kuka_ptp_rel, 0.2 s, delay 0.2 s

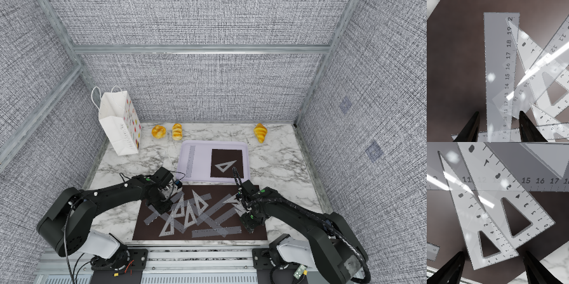R joints 32 70 30 -50 0 -3, 134 -223 17, 0 -1 -100, 56 -83 1, 70. L joints -33 86 42 -39 2 13, 208 163 20, 9 -10 -99, -71 -70 0, 44. Camera -126 -52 876, 64 0 -77, -1 -100 0

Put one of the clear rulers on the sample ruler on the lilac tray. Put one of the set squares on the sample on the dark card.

R: PTP_REL {A1 -0.27, A2 -0.26, A3 -0.28, A4 -0.05, A5 -0.33, A6 -0.31}
R: GRIP(42.5)
L: PTP_REL {A1 -0.13, A2 -0.03, A3 0.02, A4 -0.04, A5 0.00, A6 0.26}
L: GRIP(16.8)
